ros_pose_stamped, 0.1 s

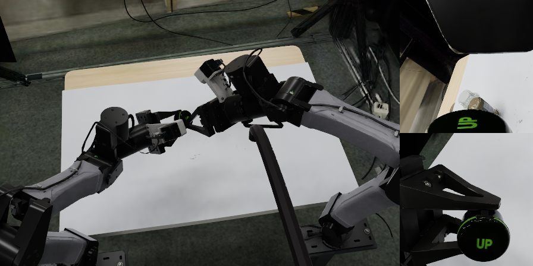R 227 -1 258, 35 68 -64, 60 -69 -40, 70. L 264 42 205, 45 -88 -17, -71 -23 -67, 37. Camera -343 84 1043, 56 -8 -83, -14 -99 1
right_pose: {position: {x: 0.2268, y: -0.0011, z: 0.2581}, orientation: {x: -0.872, y: -0.244, z: -0.287, w: 0.311}}
right_gripper: {position: 0.0697}
left_pose: {position: {x: 0.2641, y: 0.0424, z: 0.2045}, orientation: {x: 0.463, y: -0.608, z: 0.635, w: 0.113}}
left_gripper: {position: 0.0374}

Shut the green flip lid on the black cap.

right_pose: {position: {x: 0.2259, y: -0.0130, z: 0.2567}, orientation: {x: -0.878, y: -0.240, z: -0.289, w: 0.296}}
right_gripper: {position: 0.0698}
left_pose: {position: {x: 0.2634, y: 0.0446, z: 0.1978}, orientation: {x: 0.474, y: -0.609, z: 0.626, w: 0.114}}
left_gripper: {position: 0.0000}
